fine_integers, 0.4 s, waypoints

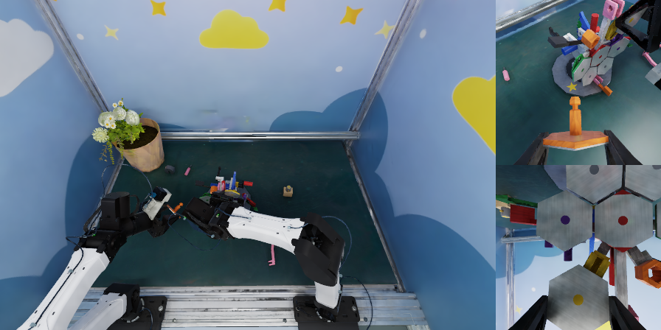R 312 -3 196, 87 -20 -45, 24 97 4, 54. L 254 197 184, 60 -58 -55, -69 -72 0, 53. Camera -122 -54 889, 63 0 -77, 0 -100 0
31159,-265,19640,2768,20177,-1110,5355,25431,19719,18436,23171,-9249,12430,5330

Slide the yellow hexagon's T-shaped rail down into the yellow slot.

31604,423,18752,2763,20081,-1129,1280,25426,19692,18460,23166,-9329,12347,1192
